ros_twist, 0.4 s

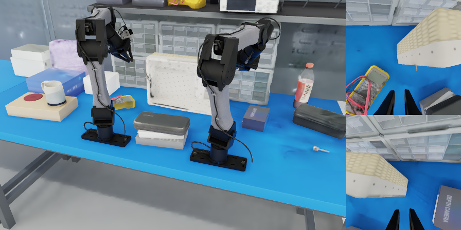R 315 -237 252, 63 36 -69, 19 -93 -31, 15. L 305 255 243, 41 -36 -84, -17 -93 32, 16. Camera -820 -332 635, 83 28 -48, 32 -95 0

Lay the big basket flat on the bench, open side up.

right_twist: {linear: {x: 0.041, y: 0.048, z: -0.052}, angular: {x: 0.32, y: 0.26, z: 0.28}}
right_gripper: {position: 0.000}
left_twist: {linear: {x: 0.070, y: -0.039, z: -0.028}, angular: {x: -0.35, y: -0.08, z: -0.24}}
left_gripper: {position: 0.000}
